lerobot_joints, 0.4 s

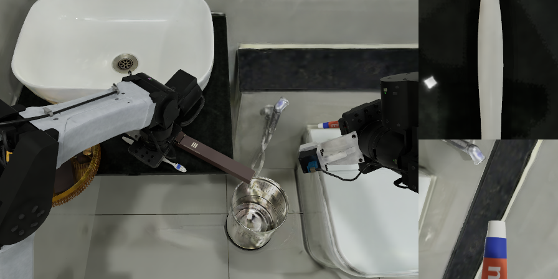R joints 15 62 54 -39 7 -102, 307 -250 202, 69 6 -73, 66 38 65, 16. L joints -35 120 87 -57 -12 -95, 340 115 29, 13 17 -98, 86 -51 3, 10. Camera 0 -2 701, 49 -1 -87, 0 -100 1
{"right_j1.pos": 14.7, "right_j2.pos": 61.6, "right_j3.pos": 53.5, "right_j4.pos": -38.8, "right_j5.pos": 7.2, "right_j6.pos": -101.7, "right_grip.pos": 16, "left_j1.pos": -35.4, "left_j2.pos": 119.7, "left_j3.pos": 86.6, "left_j4.pos": -56.6, "left_j5.pos": -12.3, "left_j6.pos": -95.3, "left_grip.pos": 10}

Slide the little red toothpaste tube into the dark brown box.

{"right_j1.pos": 13.3, "right_j2.pos": 59.0, "right_j3.pos": 53.6, "right_j4.pos": -39.7, "right_j5.pos": 5.3, "right_j6.pos": -105.4, "right_grip.pos": 13, "left_j1.pos": -35.6, "left_j2.pos": 120.6, "left_j3.pos": 85.5, "left_j4.pos": -56.2, "left_j5.pos": -12.9, "left_j6.pos": -95.5, "left_grip.pos": 7}
